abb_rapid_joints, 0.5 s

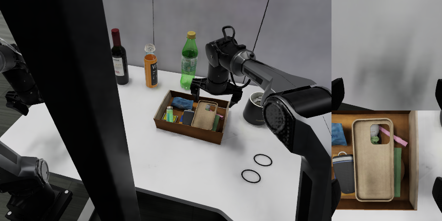R joints 35 119 -100 -11 65 40, 404 -75 141, 28 0 -96, -4 -100 -2, 98. L joints 28 74 -44 -2 53 17, 211 422 131, 15 8 -99, 23 -97 -4, 99. Camera -183 -91 653, 68 20 -70, 29 -96 0
T_ROB_R: MoveAbsJ [35.0,118.6,-99.9,-11.3,64.6,39.7], vmax, fine, tool0;
T_ROB_R: g_MoveTo 98.0;
T_ROB_L: MoveAbsJ [28.3,74.4,-44.0,-1.6,53.2,17.3], vmax, fine, tool0;
T_ROB_L: g_MoveTo 99.0;

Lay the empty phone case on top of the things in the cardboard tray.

T_ROB_R: MoveAbsJ [36.2,104.5,-91.1,-11.0,66.7,39.2], vmax, fine, tool0;
T_ROB_R: g_MoveTo 98.9;
T_ROB_L: g_MoveTo 99.2;
